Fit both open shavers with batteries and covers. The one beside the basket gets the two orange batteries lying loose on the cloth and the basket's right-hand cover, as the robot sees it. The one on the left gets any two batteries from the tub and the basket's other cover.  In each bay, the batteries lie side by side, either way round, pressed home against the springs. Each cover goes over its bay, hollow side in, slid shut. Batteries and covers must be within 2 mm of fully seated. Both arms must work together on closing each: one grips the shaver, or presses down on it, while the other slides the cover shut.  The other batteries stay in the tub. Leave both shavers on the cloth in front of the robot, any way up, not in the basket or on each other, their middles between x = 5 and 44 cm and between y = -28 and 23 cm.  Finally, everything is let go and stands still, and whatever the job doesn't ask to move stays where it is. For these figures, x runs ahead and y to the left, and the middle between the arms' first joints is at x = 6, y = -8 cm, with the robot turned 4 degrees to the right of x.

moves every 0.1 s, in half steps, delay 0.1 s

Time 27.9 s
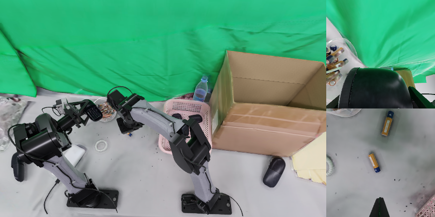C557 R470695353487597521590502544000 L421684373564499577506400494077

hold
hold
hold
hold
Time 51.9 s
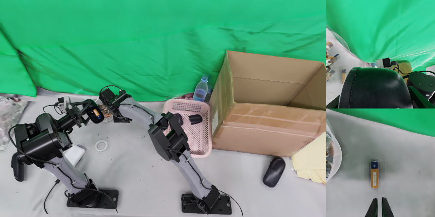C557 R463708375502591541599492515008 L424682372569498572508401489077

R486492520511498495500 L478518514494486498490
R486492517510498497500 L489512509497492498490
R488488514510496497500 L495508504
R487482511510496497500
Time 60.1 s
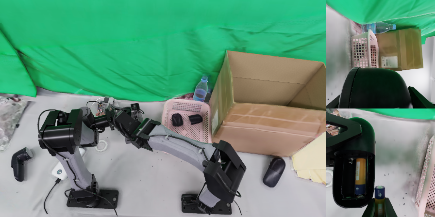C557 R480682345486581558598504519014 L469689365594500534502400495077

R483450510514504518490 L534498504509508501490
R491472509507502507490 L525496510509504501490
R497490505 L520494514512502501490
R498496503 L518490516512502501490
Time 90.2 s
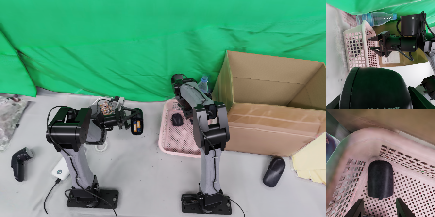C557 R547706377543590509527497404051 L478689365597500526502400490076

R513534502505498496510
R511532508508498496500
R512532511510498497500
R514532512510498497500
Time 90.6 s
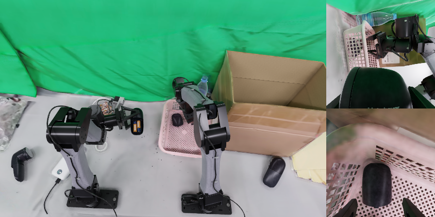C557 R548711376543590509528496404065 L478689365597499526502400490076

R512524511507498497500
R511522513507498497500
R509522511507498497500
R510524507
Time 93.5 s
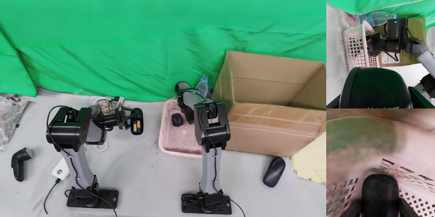C557 R552718379545588514529500404054 L478689365597499526502400490076

R501502496497502500494
R501502496497500500504
R501502496
R497496493
R494490491
R491480479
R487468466
R483460441497496500500
R479452419
R468450414500494503500
R459448427505496503500
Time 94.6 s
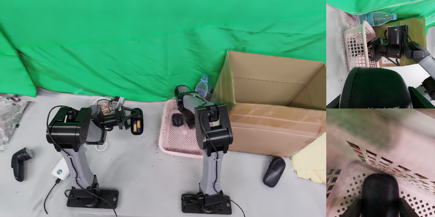C557 R552717370545589511531496405054 L478689365597499526502400490076

R447456443509496504500
R434464455512496504500
R430474465512496504500
R434478472512498504500
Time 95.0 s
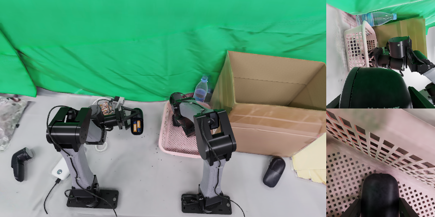C557 R546716359546589510533493406054 L478689365597499526502400490076

R445476481513500506500
R457472489513500506500
R463476491513500506500
R463476493513498506500
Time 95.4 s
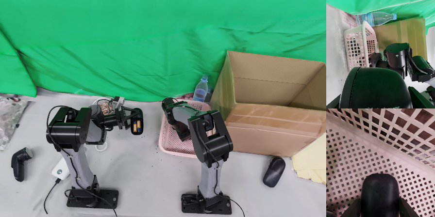C557 R541717355546588510533494406054 L478689365597499526502400490076

R461480492511498505500
R462482495510498507500
R465488497510498507500
R471494499509496509500
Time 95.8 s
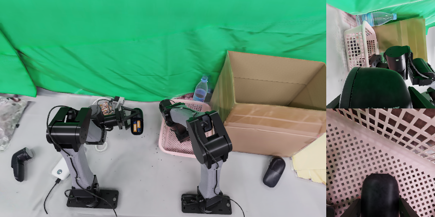C557 R539717354547588511533495406054 L478689365597499526502400490076

R473498500507496507500
R471498499507496507500
R471498499507496507500
R471498499507496507500
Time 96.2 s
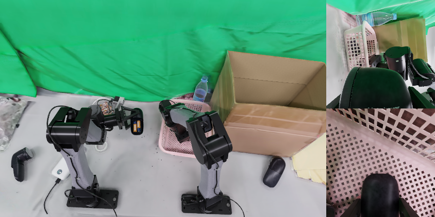C557 R539717354547588512532495406054 L478689365597499526502400490076

R473498500506496509500
R473498500506496509500
R471498499506496509500
R471498499506496509500
R471498499506496509500
R473498500506496509500
R471498499506496509500
R471498499506496509500
R471498499506496509500
R471498499506496509500
R471498499506496509519
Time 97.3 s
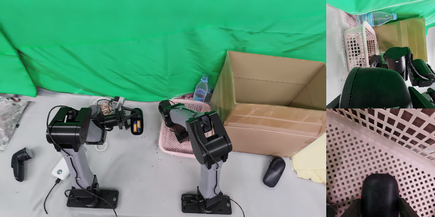C557 R539717354547587512532496406054 L478689365597499526502400490076

R473498500506496509519
R473498500505496511513
R470498504505496511500
R470498504504496512500
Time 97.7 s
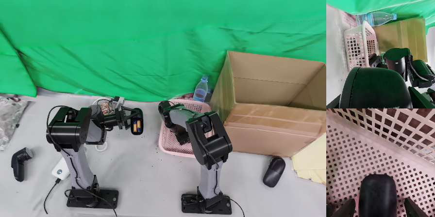C557 R539717353548587513533496406071 L478689365597499526502400490076

R470498504504496512500
R460476501504496512500
R452454498505496511500
R461442499500494510500
R480432503498492506500
R499436509492482504500
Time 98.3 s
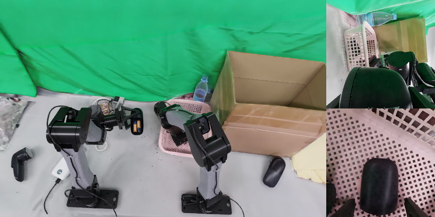C557 R533716352544589513536496407071 L478689365597499526502400490076

R504444508484468501500
R505454506477458501500
R509458509476454503500
R509460509476452503500
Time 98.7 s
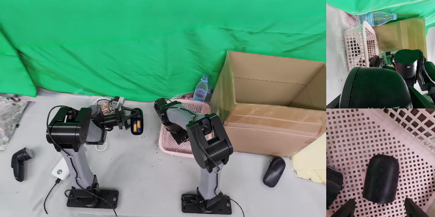C557 R532713352539591511549489413071 L478689365597499526502400490076

R509460509476450503500
R506460509478448504500
R506460509477446505500
R507462510478446507500
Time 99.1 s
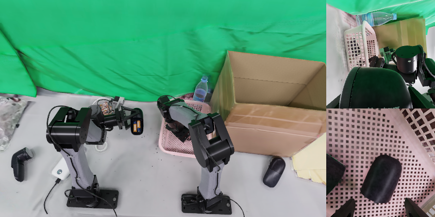C557 R533713353535593507568480429071 L478689365597499526502400490076

R507460510478446507500
R507462510480446508500
R506462512481446509500
R506464512481446509500
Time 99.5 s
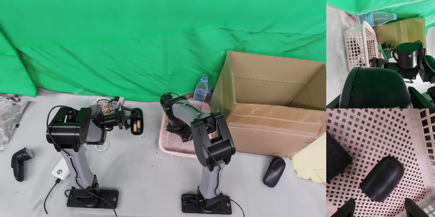C557 R533712353529596504584476451071 L478689365597499526502400490076

R506462512483446510500
R506464512485444511500
R507466510485444511500
R507466510485444511500
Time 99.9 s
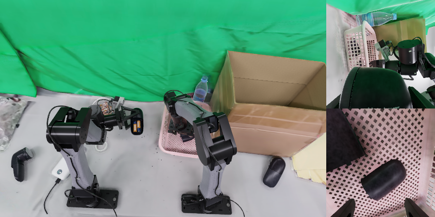C557 R533712354523597500594477476071 L478689365597499526502400490076

R506464512486444512500
R505464513488444514500
R506466512490444515500
R505468511493458510500
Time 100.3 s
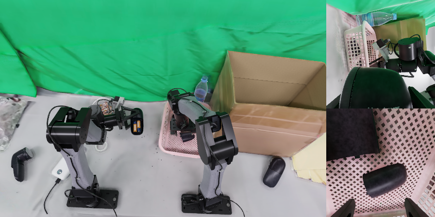C557 R533711354517598497598483503071 L478689365597499526502400490076

R502468511498474506500
R501468513502486504500
R501468513503492502500
R502468514504496501500
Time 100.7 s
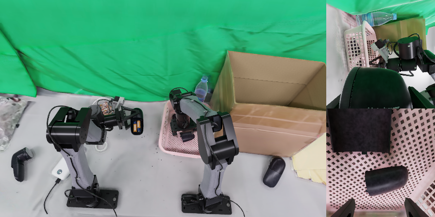C557 R533712354515599496598486516071 L478689365597499526502400490076

R502468514
R504472512
R505482503
R506488499
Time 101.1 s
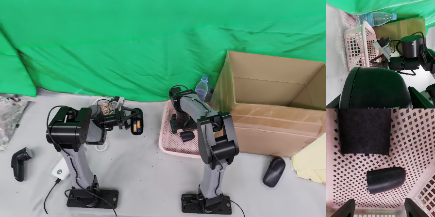C557 R533709356514599497598487518071 L478689365597499526502400490076

R504490501
R502494501
R500498503
hold
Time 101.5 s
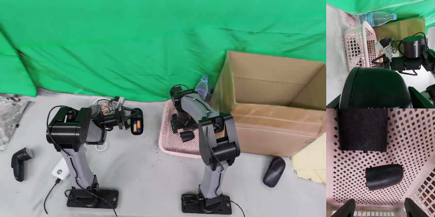C557 R533708355514599497598487517071 L478689365597499526502400490076

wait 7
R502500504497484505500
R502500504494470508500
R503498502491458513500
R503500500488450516500
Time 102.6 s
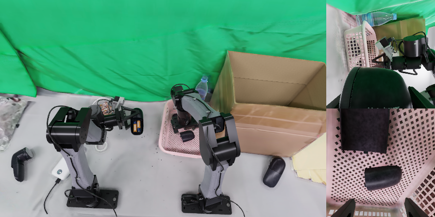C557 R534707356514599498596487524071 L478689365597499526502400490076

R500500497487446518500
R495500494488444521500
R493502493487442522500
R491500491487442522500
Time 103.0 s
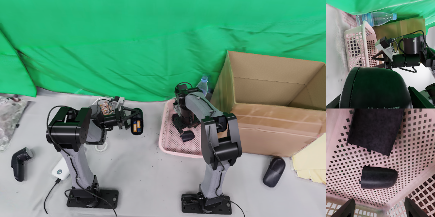C557 R535707357509600497588493547071 L478689365597499526502400490076

R491500491488442523500
R490500493490442525500
R490502490490442525500
R490500490493442524500
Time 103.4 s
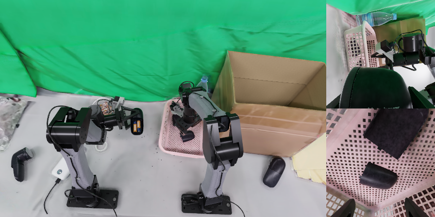C557 R535707358503600495573501569071 L478689365597499526502400490076

R490500490493442524500
R490500490493442527500
R489500492496442527500
R487500491497442528500
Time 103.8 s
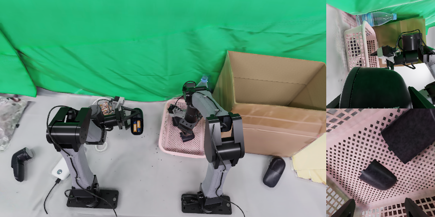C557 R536706357497600493552507585071 L478689365597499526502400490076

R484500491497442528500
R487500491499442529500
R487498491500442527500
R487498491500442527500
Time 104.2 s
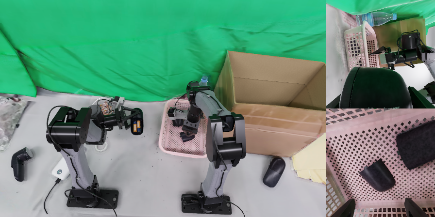C557 R536706357490599492527510596071 L478689365597499526502400490076

R484498491502442528500
R483498490504442530500
R484498491506444529500
R483498490506444529500
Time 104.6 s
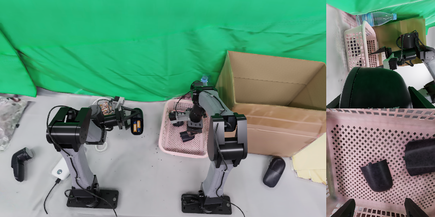C557 R536706357484598491500509600071 L478689365597499526502400490076

R487498491506444529500
R491496491508444530500
R491498491504460525500
R487498491500474520500
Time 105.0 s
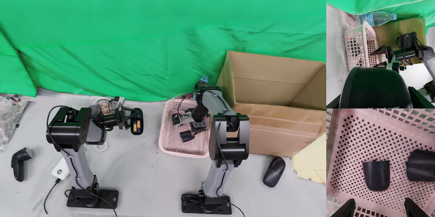C557 R537705357479597491475503597071 L478689365597499526502400490076

R481500489498484516500
R479500488497492515500
R481500489495496514500
R481500489495498514500
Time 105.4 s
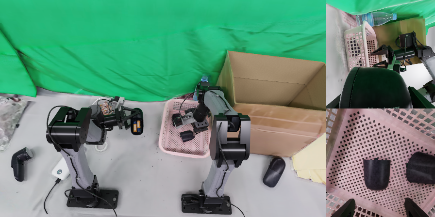C557 R537705357477597491467501594071 L478689365597499526502400490076

R484500488495498511500
R490502490495500507500
R494504491495500504500
R499504492
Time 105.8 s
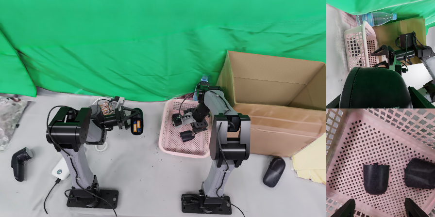C557 R535704356472596490466500594071 L478689365597499526502400490076

R500504493
R501506496
R502506497
R502506497
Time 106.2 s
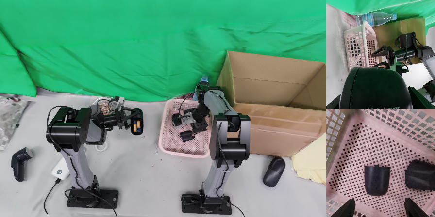C557 R535704356471595489466501594071 L478689365597499526502400490076

R502506497
R502506497
R502504497
R502504497
R502504497
R502504497
R502504497
R501504498
R501504498
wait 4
R503518500502502494500
R503536495503502490500
R506546499506504487500
R508544513512506486500
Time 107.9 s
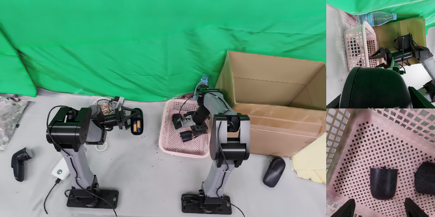C557 R536708352473595485466505594071 L478689365597499526502400490076

R504528525515506489500
R498520530516504492500
R494518530513502495500
R493514524512502496500
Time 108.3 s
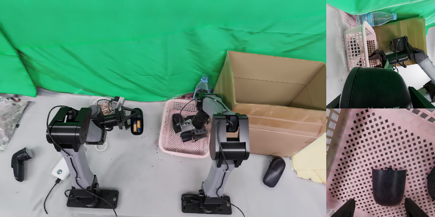C557 R537713352477596487468505595071 L478689365597499526502400490076

R492518521510502497500
R492518519510500497500
R490518520510500497500
R492520519508500499500
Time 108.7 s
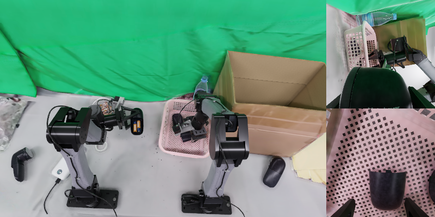C557 R537715352477597488468504595071 L478689365597499526502400490076

R490520520508500499500
R490520520508502499500
R490514520508502499500
R492508519508502499500
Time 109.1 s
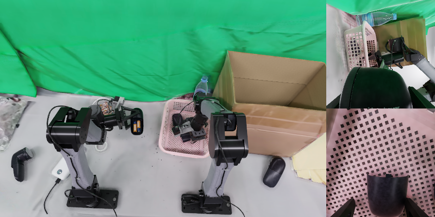C557 R536718352477597488468504595071 L478689365597499526502400490076

R492506519508500499500
R493504517508500499500
R493504517508500499500
R493504517508500499500
R493504517508500499500
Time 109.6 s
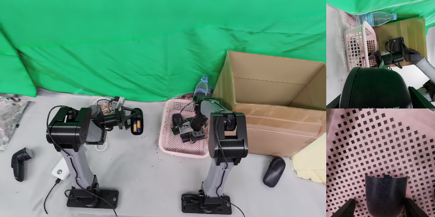C557 R536718352477597489469504595071 L478689365597499526502400490076

R494504515507500497500
R495504514507500497500
R497502510
R500502507
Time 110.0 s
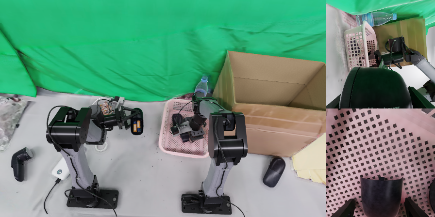C557 R535718353478597491469502595071 L478689365597499526502400490076

R501502506
R502502504
hold
hold
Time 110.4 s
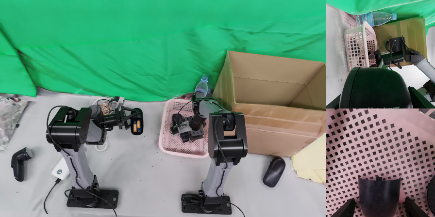C557 R535719354478597492469501595071 L478689365597499526502400490076

hold
hold
hold
hold
R501500498498500499477
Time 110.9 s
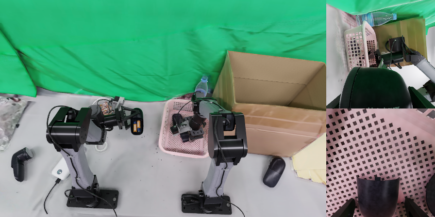C557 R535719354478597492469500595071 L478689365597499526502400490076

R501500498499500502477
R501500496497500500487
R501500496
R501500496
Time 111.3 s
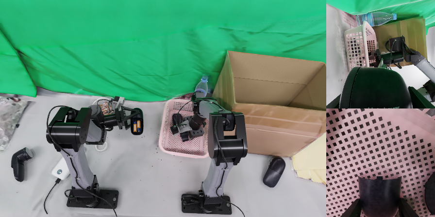C557 R535719355478597493469500595053 L478689365597499526502400490076

R501500496
R501500496497500500506
R501500496
R501490496
R501478496
R501444496
R501412496
R493374500
R484348501
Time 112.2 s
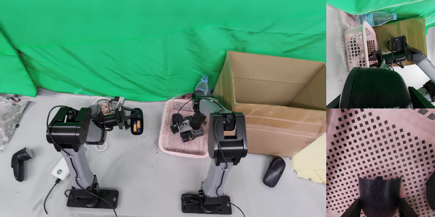C557 R535715354479597489469504595053 L478689365597499526502400490076

R474358491506514499500
R465380480503528495500
R459408471499542492500
R458422473500552490500
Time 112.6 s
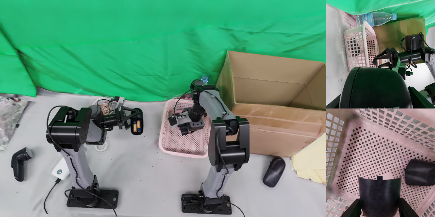C557 R532700354480598491475504597053 L478689365597499526502400490076

R455424480504558491500
R453422484509562491500
R449420488512564494500
R448420490513564495500
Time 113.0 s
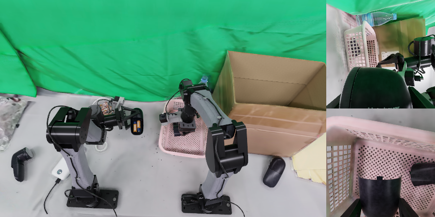C557 R524695350486599491498509600053 L478689365597499526502400490076

R448424490515564496500
R451426490517566497500
R451426490517566500500
R450426491520566502500
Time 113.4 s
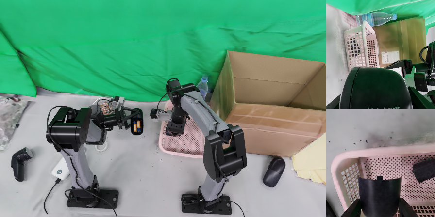C557 R516691348490599496526507596053 L478689365597499526502400490076

R447428494521566505500
R447430494521566508500
R448432497522566511500
R448432497522566511500
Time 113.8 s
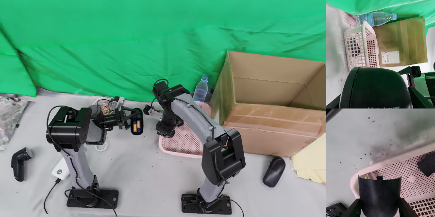C557 R508687345492600501552503585053 L478689365597499526502400490076

R447432499522566513500
R444434499524566515500
R446438501524566517500
R444440502523566519500
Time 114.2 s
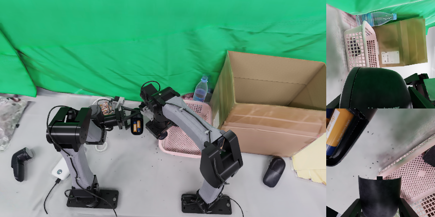C557 R501684343494600507574500568053 L478689365597499526502400490076

R441440507524566522500
R437440512526564526500
R436444514525564527500
R438450515524564529500
